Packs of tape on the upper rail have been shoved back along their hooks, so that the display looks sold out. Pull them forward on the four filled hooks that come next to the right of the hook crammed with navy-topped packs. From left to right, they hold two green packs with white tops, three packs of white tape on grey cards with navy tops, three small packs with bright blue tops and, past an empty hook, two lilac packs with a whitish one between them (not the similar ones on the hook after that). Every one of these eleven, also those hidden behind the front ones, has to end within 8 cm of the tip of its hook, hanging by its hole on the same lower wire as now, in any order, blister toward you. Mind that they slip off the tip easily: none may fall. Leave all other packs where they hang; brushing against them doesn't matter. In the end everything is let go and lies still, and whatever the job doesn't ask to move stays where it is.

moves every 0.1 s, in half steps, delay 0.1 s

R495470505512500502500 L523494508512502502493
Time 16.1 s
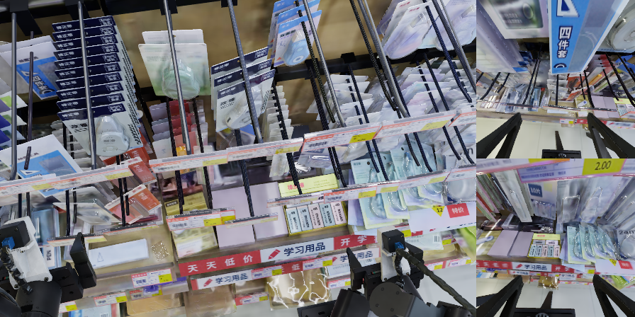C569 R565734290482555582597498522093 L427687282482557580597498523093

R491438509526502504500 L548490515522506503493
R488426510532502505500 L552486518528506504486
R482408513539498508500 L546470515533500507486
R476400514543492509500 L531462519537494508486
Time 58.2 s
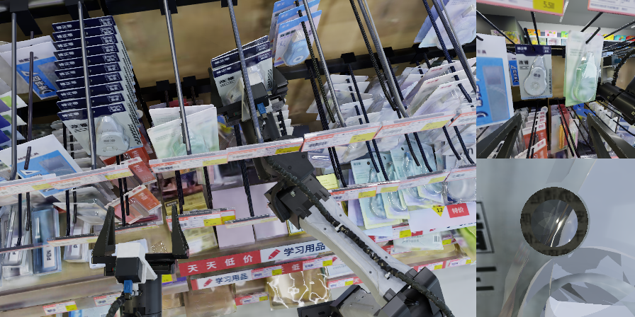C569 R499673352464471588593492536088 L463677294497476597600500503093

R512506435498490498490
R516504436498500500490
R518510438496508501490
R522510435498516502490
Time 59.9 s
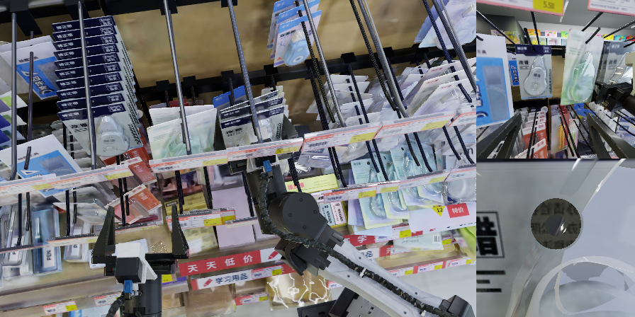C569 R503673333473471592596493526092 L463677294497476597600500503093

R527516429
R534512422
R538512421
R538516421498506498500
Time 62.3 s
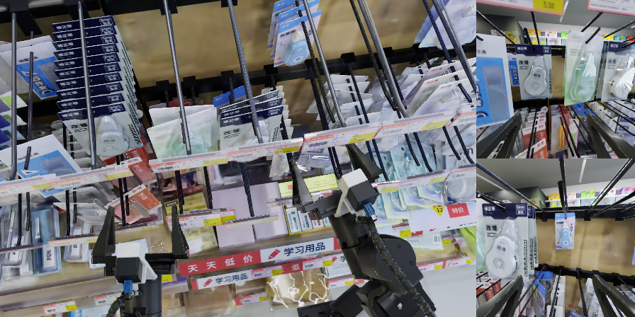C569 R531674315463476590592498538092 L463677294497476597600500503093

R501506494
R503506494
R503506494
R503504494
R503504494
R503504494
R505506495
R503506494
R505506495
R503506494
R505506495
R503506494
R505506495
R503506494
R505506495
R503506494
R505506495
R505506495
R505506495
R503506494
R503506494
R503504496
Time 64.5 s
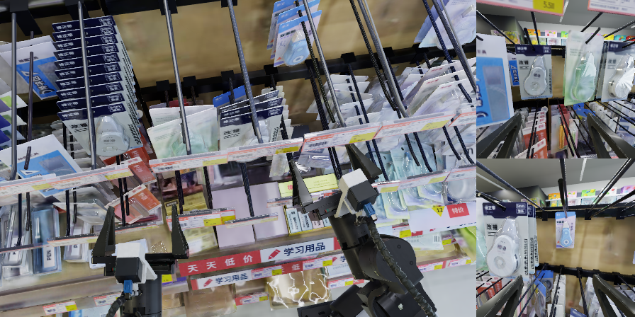C569 R532674315462476590592499538092 L463677294497476597600500503093

R502506498
R501506496
R501504496
R502504498
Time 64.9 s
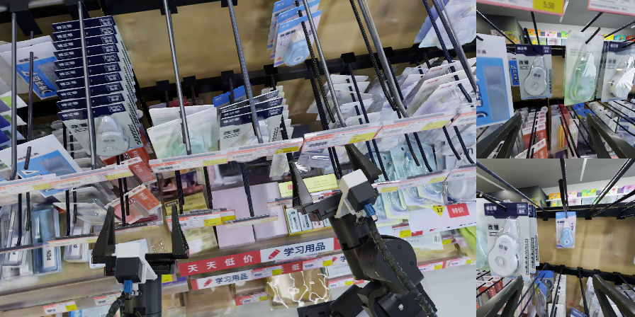C569 R531674315462477589592499539092 L463677294497476597600500503093

R498504528500500500494
R493502558500498500494
R484502578
R473500585500492502500
R470490578503490505500
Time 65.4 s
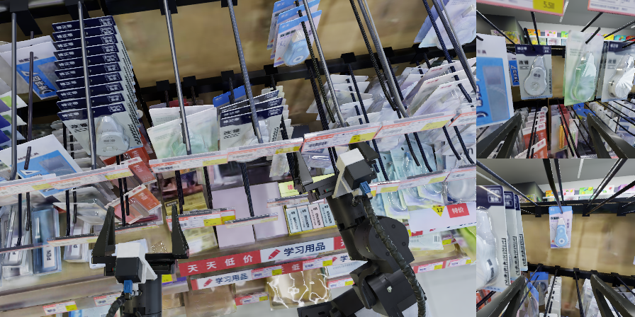C569 R531677327465481592593498536087 L463677294497476597600500503093

R475476569507490507500
R483468568511494508500
R485468569511494508500
R486472567509494505500
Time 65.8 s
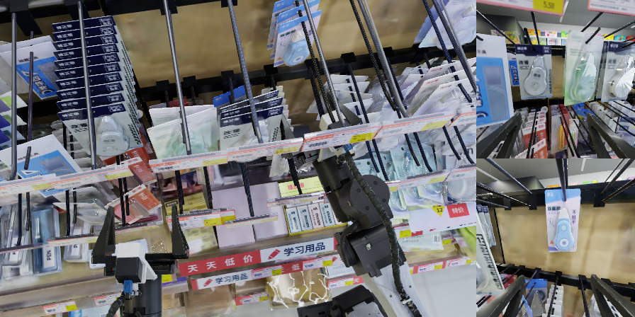C569 R526678342462483591592499538087 L463677294497476597600500503093

R485472569509496505500
R485472571509496505500
R491476547509496505500
R494482542507498505500
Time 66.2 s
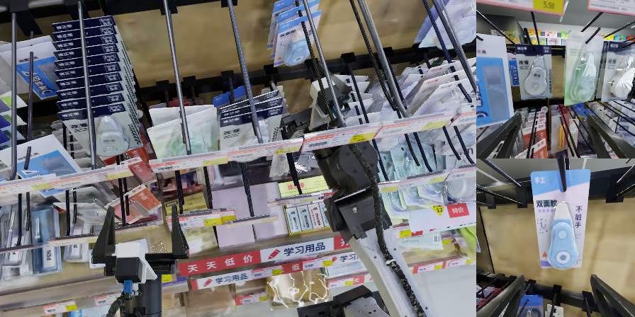C569 R524677354462482591592499539087 L463677294497476597600500503093

R494480538507498505500
R493478545507498505500
R493486547506498503500
R496492538
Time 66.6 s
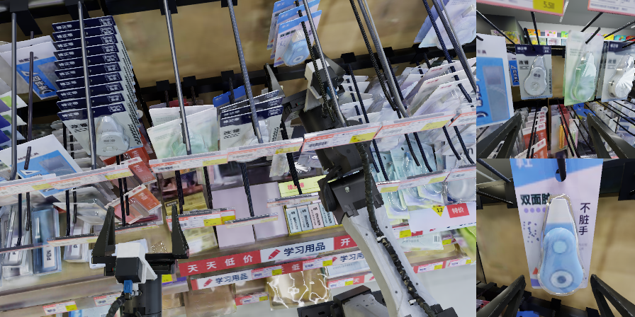C569 R522676361461480590592499539087 L463677294497476597600500503093

R497490530
R499488522
R499488520
R501492520
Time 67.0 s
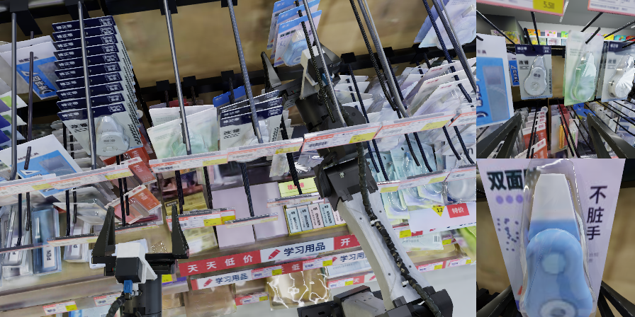C569 R521675366461479590592499540087 L463677294497476597600500503093

R501494518
R501496518
R501494518
R502494516
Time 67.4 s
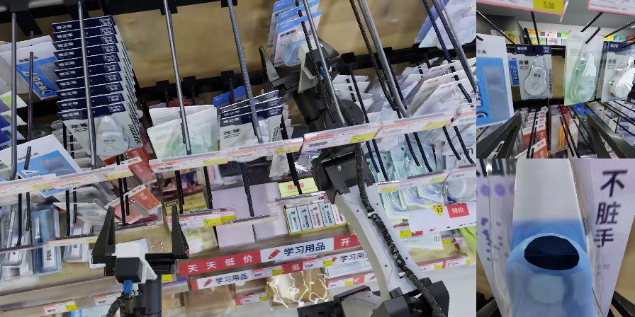C569 R520675368461479590592499540087 L463677294497476597600500503093

R504494511
R505496507
R506496503
R506496503
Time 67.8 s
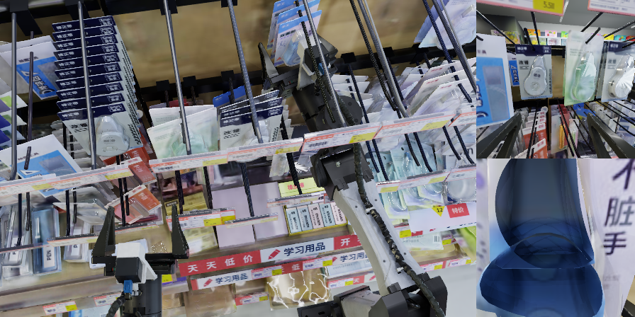C569 R520675369461479589592499540087 L463677294497476597600500503093

R506496503
R506496503
R505496505
R503498505
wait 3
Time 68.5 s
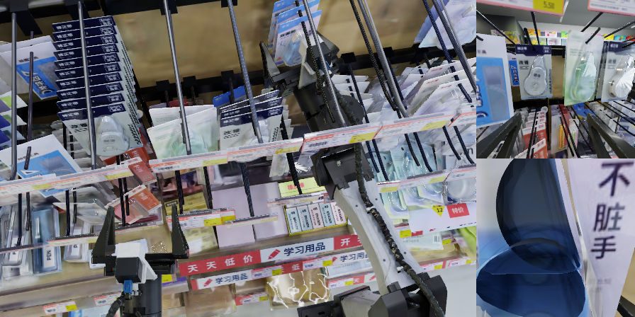C569 R520675370461478589592499540087 L463677294497476597600500503093

R500500500500500502493
R500500500500500502493
R500500500500500502486
R500502500500500500486
R500502500500500500486
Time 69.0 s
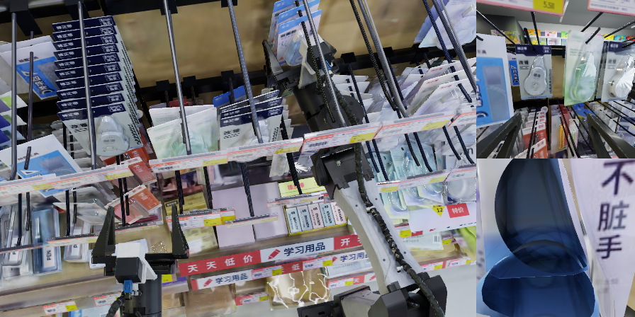C569 R520675370461478589592500540072 L463677294497476597600500503093

R500502500500500500488
R502502500500500500493
R502502500500500500493
R500502502500500500493
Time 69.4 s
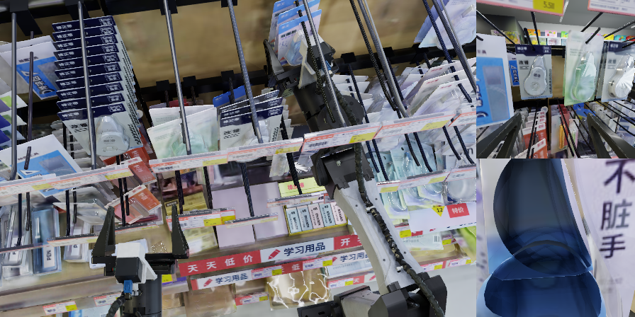C569 R520675370461478589592500540072 L463677294497476597600500503093

hold
hold
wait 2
R505504481
R508504461
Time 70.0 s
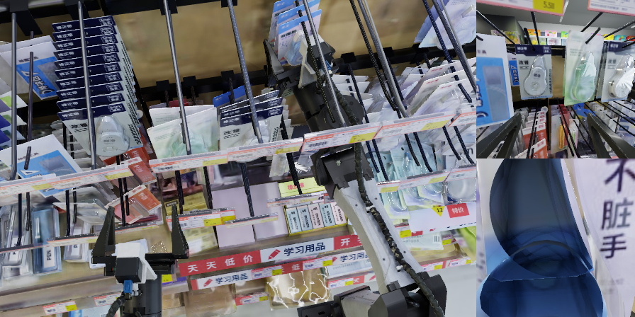C569 R520675370461478589592500540072 L463677294497476597600500503093

R514506435
R517506418
R518506408
R519506406
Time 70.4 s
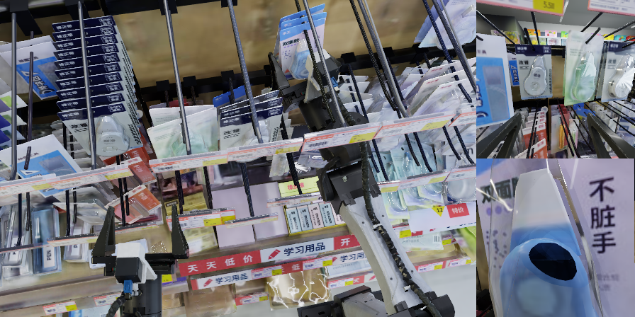C569 R523674359460476589591499541072 L463677294497476597600500503093

R514510433
R514510435494504497490
R515510429
R513510439
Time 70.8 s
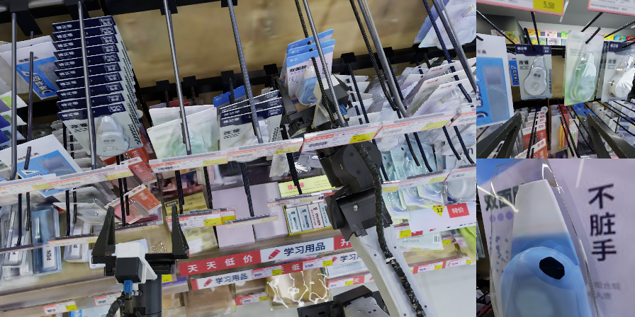C569 R524674350460477589591500541072 L463677294497476597600500503093

R514510435
R516508438
R514508435
R515508440
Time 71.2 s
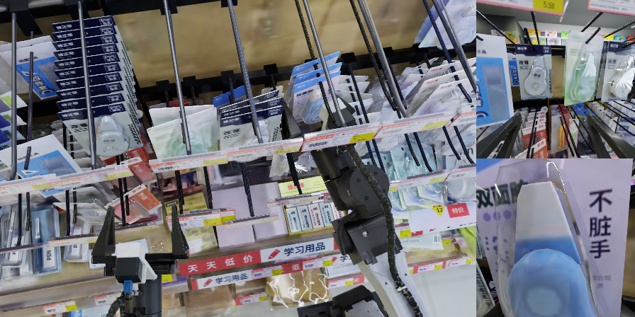C569 R526674339460478589591501541072 L463677294497476597600500503093

R512508459
R509508471
R507508483
R504508488
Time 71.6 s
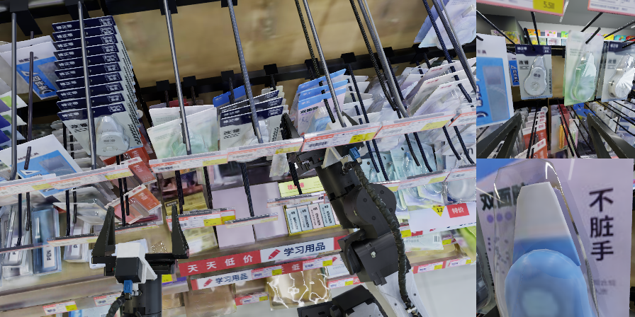C569 R527674334460478589591501541072 L463677294497476597600500503093

R505508491502502498515
R503506492502502498515
R503508492502502498512
R503510494
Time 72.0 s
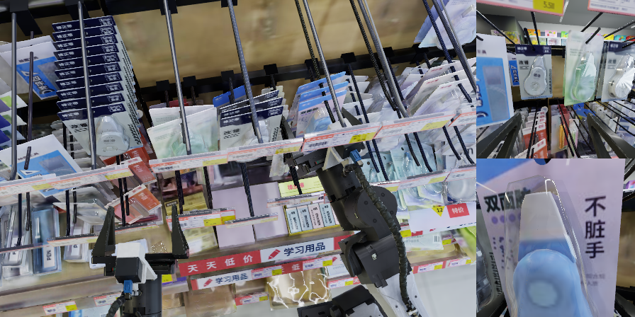C569 R527673333461477589591501541086 L463677294497476597600500503093

R503512494
R503512494
R510514473
R519518454
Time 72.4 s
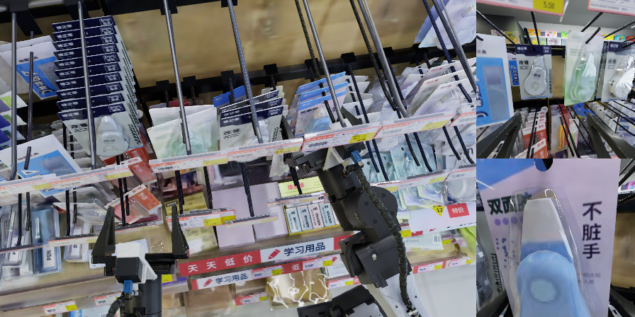C569 R528673333461477589591501541086 L463677294497476597600500503093

R526522433
R529526428497502495500
R527536431493502493500
R525544441489504492500
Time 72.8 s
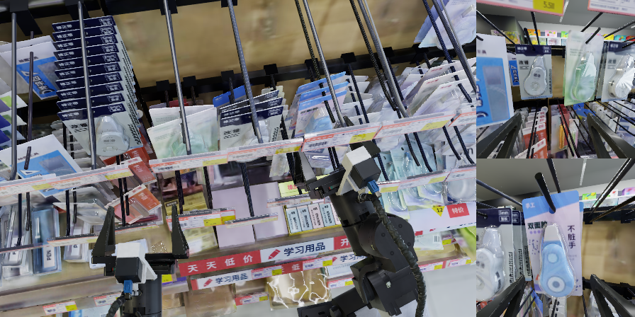C569 R533669319461470587591501541086 L463677294497476597600500503093

R521552457485504490500
R521554471485504490500
R523552481487504490500
R522550487487504490500
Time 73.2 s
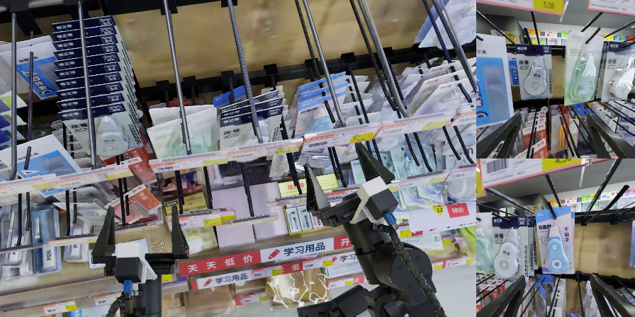C569 R537671311462471588591501540086 L463677294497476597600500503093

R516546490489502492500
R508542489489498492500
R503538492491496495500
R505536493491496495500
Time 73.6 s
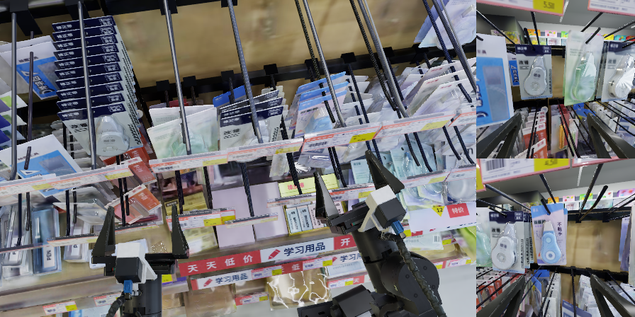C569 R541673310463473589593500538086 L463677294497476597600500503093

R505534493492496497500
R505534491492494497500
R499532494492494497500
R495530495492492497500
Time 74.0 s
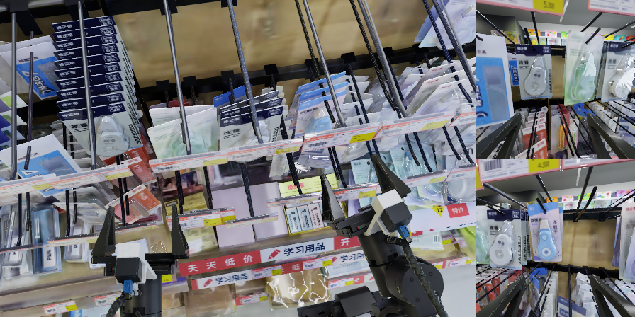C569 R544674309466473590593499536086 L463677294497476597600500503093

R488530498492492499500
R490528498492494499500
R494528499492496499500
R496526499492498499500
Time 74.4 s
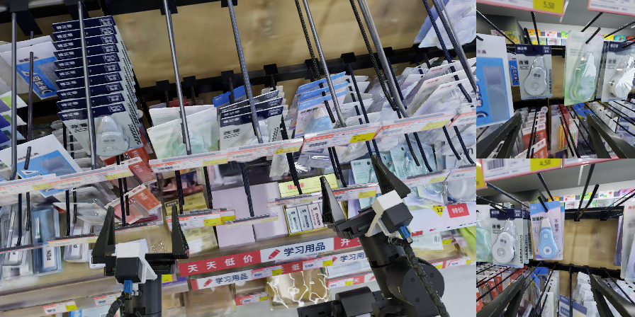C569 R542675309462474589592499539086 L463677294497476597600500503093

R498524500492498499500
R498524500494500499500
R498522500494498499500
R500522500
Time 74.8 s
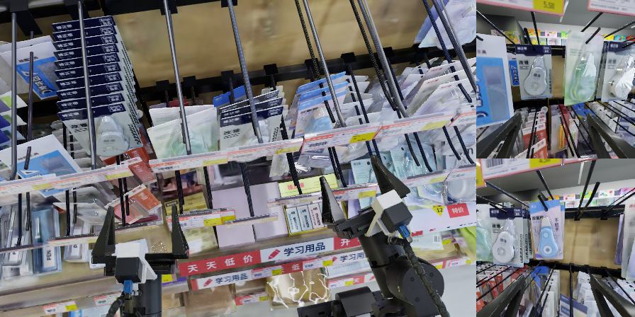C569 R542675309462474589592499539086 L463677294497476597600500503093

R500522500
R498522500
R496522499
R498522500
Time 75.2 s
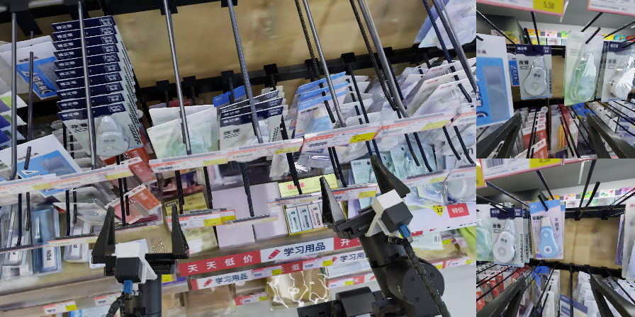C569 R542675309462475589592499540086 L463677294497476597600500503093

R500522500
R498522500
R498522500
R500522500
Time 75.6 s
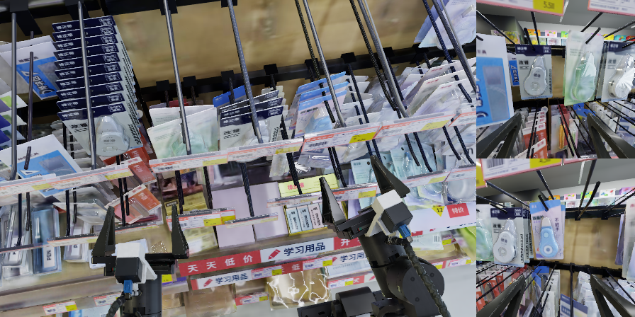C569 R542675309462475589592499540086 L463677294497476597600500503093

R498522500
R498522500
R498522500
R500522500
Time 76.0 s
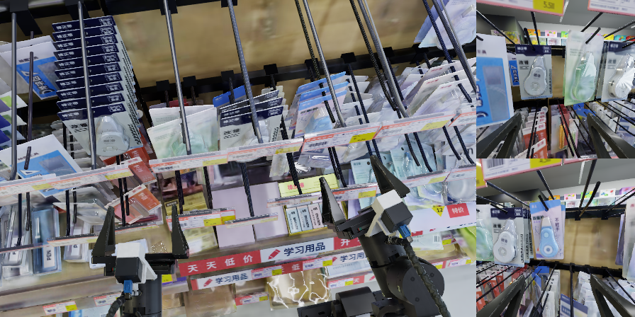C569 R542675309461475589592500540086 L463677294497476597600500503093

R500522500
R498522500
R498522500
R498522500
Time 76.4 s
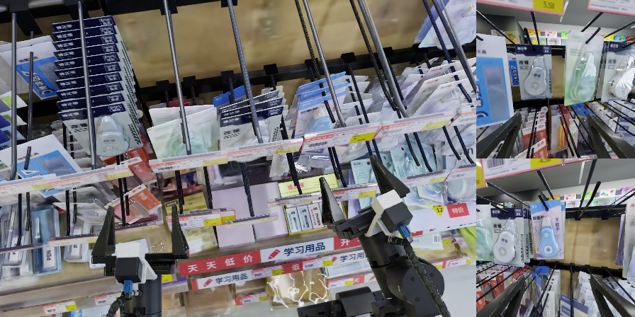C569 R542675308461475589592500540086 L463677294497476597600500503093

R500522500
R500522500
R498522500
R498522500
R500522500
R498522500
R498522500
R498522500
R500522500
R500522500
done
